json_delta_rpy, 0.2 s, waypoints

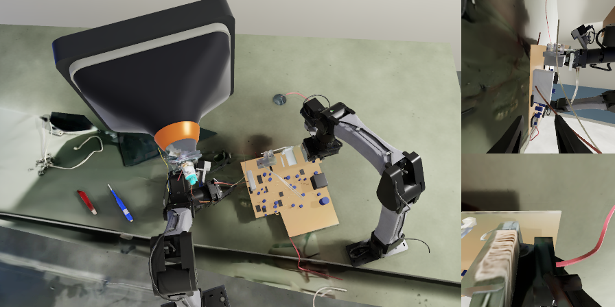R 339 -215 97, -11 -1 -99, -3 -100 1, 52. L 320 99 93, 6 -96 -29, -3 -29 96, 40. Camera 59 178 1156, 33 -10 -94, -29 -96 0

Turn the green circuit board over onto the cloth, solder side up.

{"right": {"position": {"x": -4.2, "y": -52.9, "z": 24.1}, "rotation": {"roll": 0.1, "pitch": -2.0, "yaw": 3.0}, "grip": 0.12}, "left": {"position": {"x": 37.4, "y": -44.1, "z": 19.9}, "rotation": {"roll": -6.9, "pitch": -4.0, "yaw": -2.4}, "grip": 0.44}}
